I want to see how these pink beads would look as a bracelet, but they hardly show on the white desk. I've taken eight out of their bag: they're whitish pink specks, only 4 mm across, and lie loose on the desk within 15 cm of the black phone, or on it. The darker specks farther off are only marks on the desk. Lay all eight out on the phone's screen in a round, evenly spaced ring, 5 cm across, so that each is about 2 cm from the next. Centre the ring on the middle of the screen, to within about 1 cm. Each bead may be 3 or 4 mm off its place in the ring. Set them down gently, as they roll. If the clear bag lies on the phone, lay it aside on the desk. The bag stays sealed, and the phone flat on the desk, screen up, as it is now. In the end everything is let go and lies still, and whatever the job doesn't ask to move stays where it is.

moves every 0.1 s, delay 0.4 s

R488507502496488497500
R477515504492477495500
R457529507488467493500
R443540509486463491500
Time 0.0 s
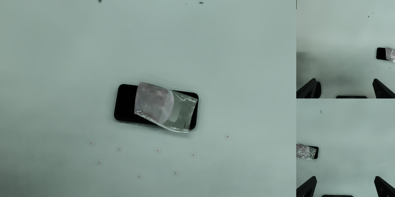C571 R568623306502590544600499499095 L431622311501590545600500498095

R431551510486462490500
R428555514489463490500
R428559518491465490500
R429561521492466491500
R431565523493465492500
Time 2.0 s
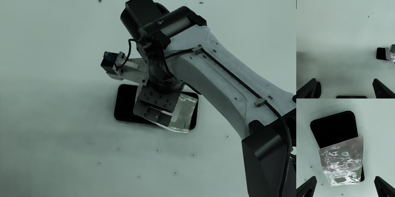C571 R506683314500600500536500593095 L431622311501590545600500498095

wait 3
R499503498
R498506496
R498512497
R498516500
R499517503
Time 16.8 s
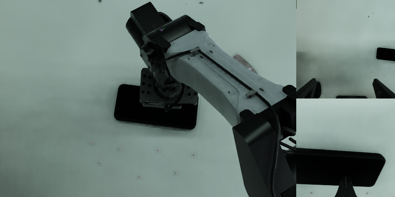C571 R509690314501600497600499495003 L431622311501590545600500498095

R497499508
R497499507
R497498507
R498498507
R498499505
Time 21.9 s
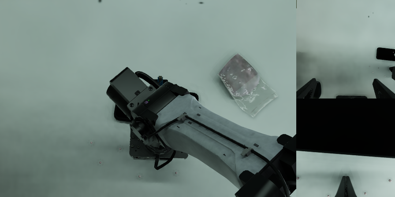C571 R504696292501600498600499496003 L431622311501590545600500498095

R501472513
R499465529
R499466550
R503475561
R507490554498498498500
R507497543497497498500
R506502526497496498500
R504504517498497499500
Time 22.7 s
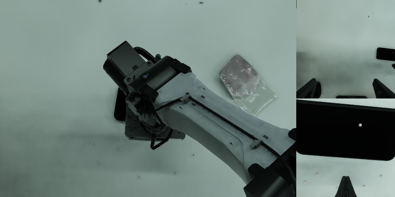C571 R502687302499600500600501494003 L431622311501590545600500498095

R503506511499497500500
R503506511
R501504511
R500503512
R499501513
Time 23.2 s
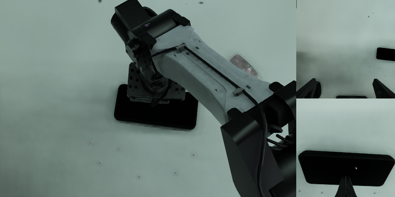C571 R503689317501600498600499494003 L431622311501590545600500498095

R499499512502499502500
R499498511
R500498511
R500498510
R500498509
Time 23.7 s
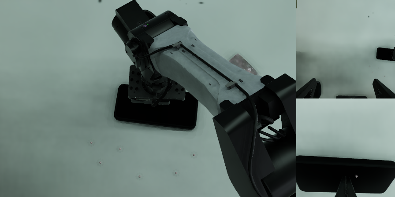C571 R504692317502600496600498496003 L431622311501590545600500498095

R500498509
R500498507
R499498504
R499498502
R498498501
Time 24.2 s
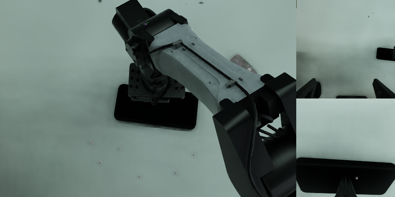C571 R504692318502600497600498496002 L431622311501590545600500498095

hold
hold
hold
hold
hold
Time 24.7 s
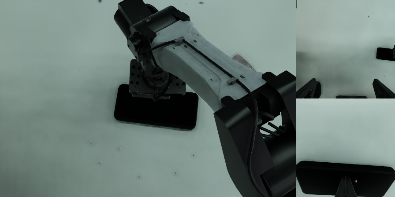C571 R504692320501600498600499496002 L431622311501590545600500498095

hold
R500500499500500500514
R500500499500500500514
R501500499500500500509
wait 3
R500493499
R500485499
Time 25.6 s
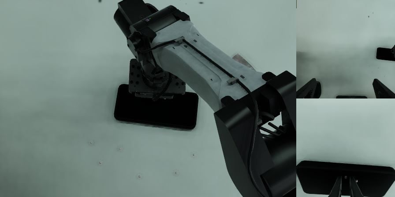C571 R504692320500600498600500496015 L431622311501590545600500498095

R492482487
R483479477
R472481461
R464483447
R463491443
R465497446501504500500
R473504458501506500500
R479508469502506501500
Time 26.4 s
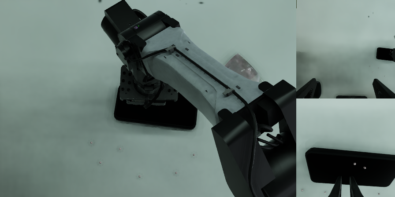C571 R498689313501600498600499499015 L431622311501590545600500498095

R488511485503506502500
R494512495503506502500
R497512500503504502500
R498512501502503502500
R499511500
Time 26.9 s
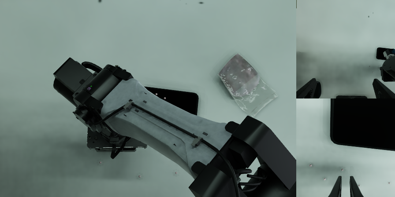C571 R487691293503600496600497500015 L431622311501590545600500498095

R499509499
R500507499
R501507498
R502507497
R503507496
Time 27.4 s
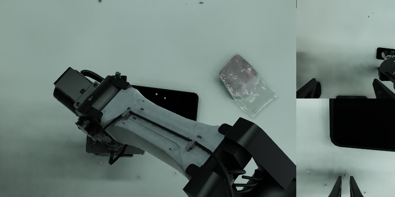C571 R485695293501600498600499497015 L431622311501590545600500498095

R503506496
R503505497
R501503498
hold
hold
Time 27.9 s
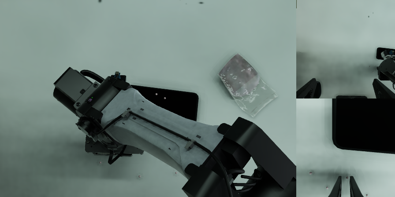C571 R485695293500600498600500497015 L431622311501590545600500498095

hold
hold
R500500500500500500495
R500500500500500500495
R500500500500500500495
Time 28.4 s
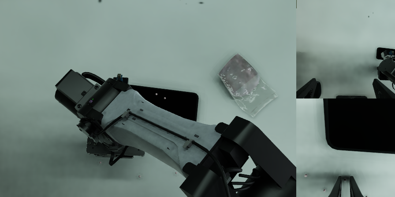C571 R486696293501600498600499495015 L431622311501590545600500498095

R500500500500500500495
R500500500500500500495
hold
hold
hold
hold
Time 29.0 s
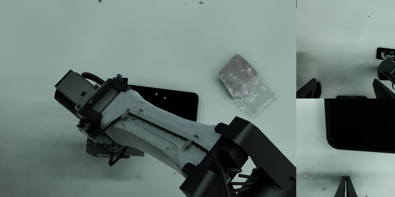C571 R485696293501600498600499495003 L431622311501590545600500498095

R500490500
R500480500
R507472512
R512464526
R522465546
R532469559
R533479555
R528491544500495499500
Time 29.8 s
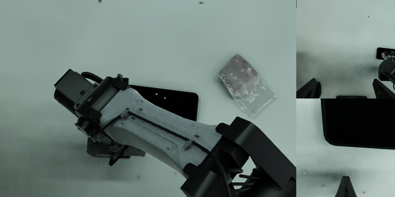C571 R486694293503600496600497496003 L431622311501590545600500498095

R519503526498494498500
R511508515499494498500
R507508511500495499500
R505506511501496500500
R504505511502497501500
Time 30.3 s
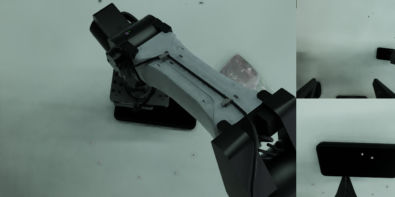C571 R496686314499600499599501490003 L431622311501590545600500498095

R505505512
R505504510
R504505508
R504504506
R504502504
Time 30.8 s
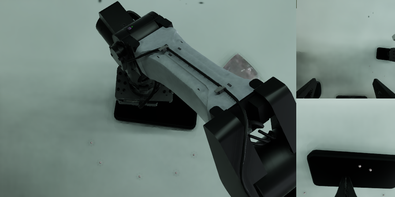C571 R498691316501600497600499495003 L431622311501590545600500498095

R504501504
R504500504
R504500504
R503500503
R502500502
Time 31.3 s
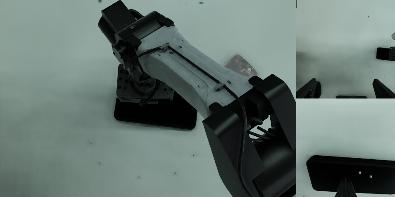C571 R498692318500600498600500496003 L431622311501590545600500498095

hold
hold
hold
R500500500500500499514
R500500500500500499514
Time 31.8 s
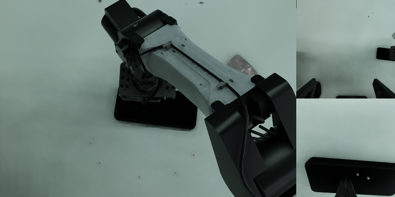C571 R499692319500600498600500496003 L431622311501590545600500498095

R500500500500500499509
R500499500
hold
hold
R500491501
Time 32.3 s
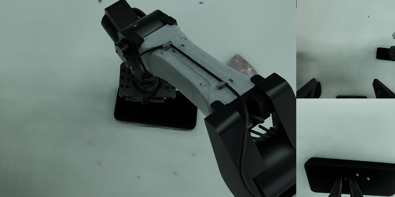C571 R499692319500600498600499497015 L431622311501590545600500498095

R500483501
R487480492
R474480482
R457484467
R443485457
R439488456502503502500
R442492459502505503500
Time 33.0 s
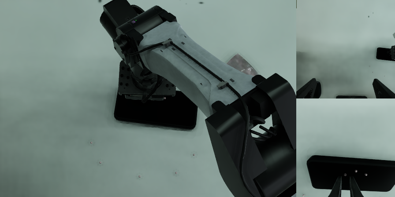C571 R499690318502600498600498497015 L431622311501590545600500498095

R455500469501506502500
R466509476500507501500
R481516487499506501500
R490517494500505501500
R493515499501504502500
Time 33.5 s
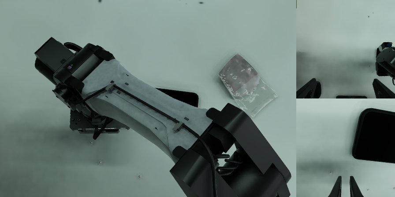C571 R477688301502600499600498501015 L431622311501590545600500498095

R496516499500503502500
R497514498
R498512497
R498507497
R498504497
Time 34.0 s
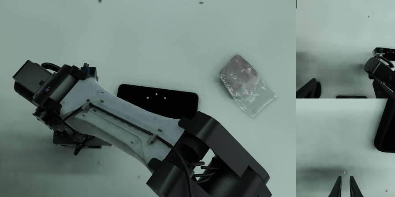C571 R472693297502600499600498497015 L431622311501590545600500498095

R498503497
R498503497
R499502497
R499502497
R499501497
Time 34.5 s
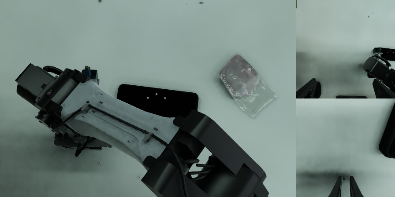C571 R471696297502600499600498497015 L431622311501590545600500498095

R499500498
hold
hold
R499500499500499500495
R499500499500499500495
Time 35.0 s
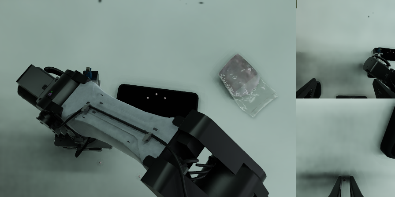C571 R471696296501600498600499495015 L431622311501590545600500498095

R499500499500499500495
R500500499500499500495
R500500499500500500495
hold
hold
hold
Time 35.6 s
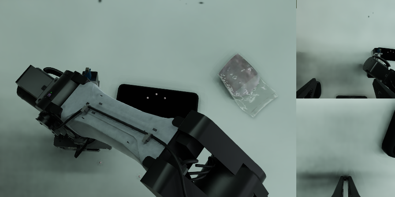C571 R471696296501600498600499495007 L431622311501590545600500498095

hold
R501490500
R501480500
R513472509
R524465519
R542463534
R556462547503500503500
R557471544503498503500
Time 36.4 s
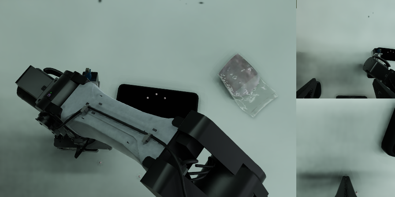C571 R472696295502600497600498496003 L431622311501590545600500498095

R550482534502496501500
R533494520501495500500
R518499512502494501500
R510501508502495501500
R508502509503497502500
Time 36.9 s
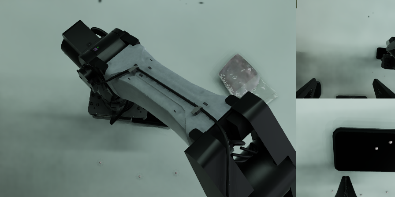C571 R489689310501600497600499490003 L431622311501590545600500498095

R505501511504498502500
R505501511503499502500
R504498511503499502500
R504498510503499502500
R504498508
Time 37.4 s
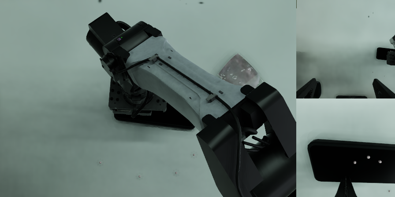C571 R496692311503600495600497495003 L431622311501590545600500498095

R503498507
R503497507
R503497507
R503498507
R503498507
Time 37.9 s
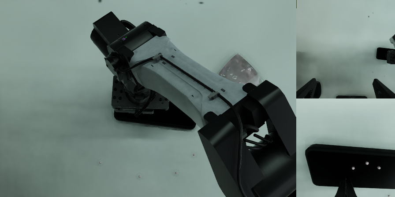C571 R496693313502600496600498496003 L431622311501590545600500498095

R503497507
R503498506
R502498504
R502498502
R501498501
R501498501
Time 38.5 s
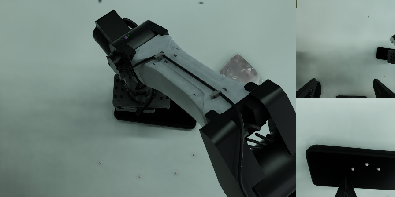C571 R497693313500600496600500496003 L431622311501590545600500498095

R501498501
R501498501
R501498501
R500498500
R500498499
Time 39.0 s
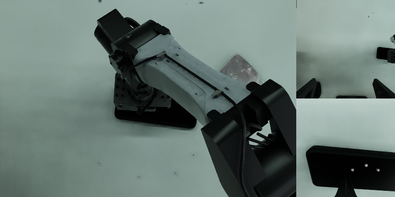C571 R497693314500600497600500496003 L431622311501590545600500498095

R499498499
R499498499
R499498499
R499498499
R499498499
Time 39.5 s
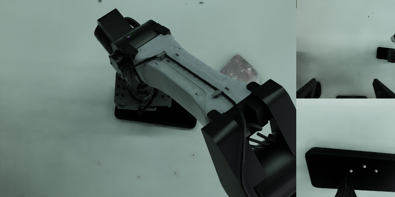C571 R497693315501600498600499496003 L431622311501590545600500498095

R499498499
R499498499
R499498499
R499498499500500500514
R499498500500500500514
R498498500500500500509
R498499501
R498499502
R498499502
R498491502
R499485502
R490482489
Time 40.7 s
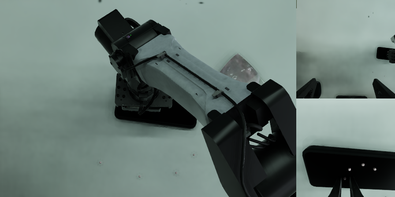C571 R498693314502600497600498496015 L431622311501590545600500498095

R481483476
R468489457
R459495444
R460505439498502499500
R464511440497504498500
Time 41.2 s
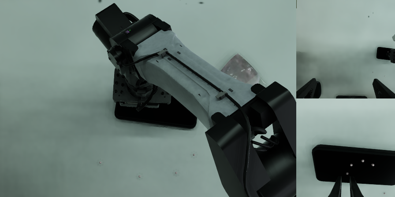C571 R496688314500600499600499496015 L431622311501590545600500498095

R473517453498506498500
R478520465499506499500
R489525481499506499500
R497529491499505499500
R501530497499504499500
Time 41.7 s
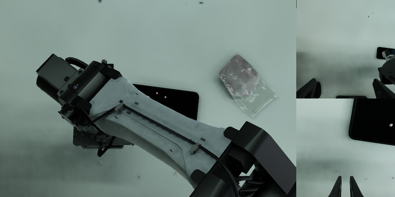C571 R480685293501600499600499501015 L431622311501590545600500498095

R502531497498503498500
R502528497498502498500
R502526497498501497500
R504523496498501497500
R504521495497501497500
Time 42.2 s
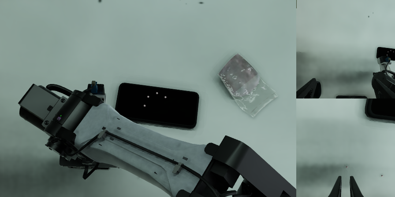C571 R475689287499600500600501497015 L431622311501590545600500498095

R505520495497501496500
R505519495497501496500
R506519495497501496500
R505518495497501496500
R505516495497500496500
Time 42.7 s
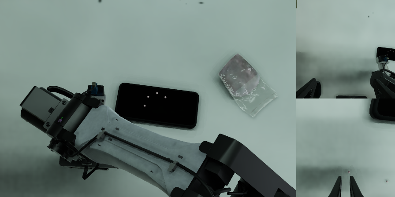C571 R474691287498600501600502496015 L431622311501590545600500498095

R503510496
R501504498
hold
hold
hold
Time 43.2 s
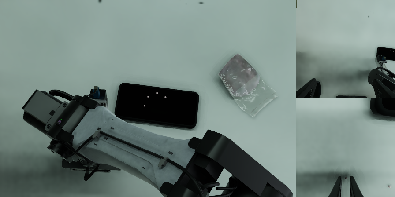C571 R476696287501600498600499496015 L431622311501590545600500498095

R500499499500500500495
R500499499500500500495
R500499499500500500495
R500499499500500500495
R500499499500500500495
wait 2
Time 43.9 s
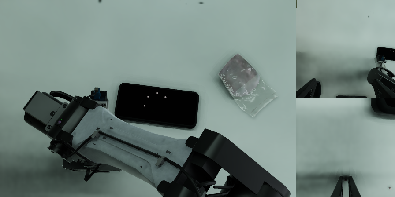C571 R476696286502600498600498496011 L431622311501590545600500498095

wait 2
R501489500
R501479500
R511472512
R520464525
R535464544503499504500
R549467560503499504500
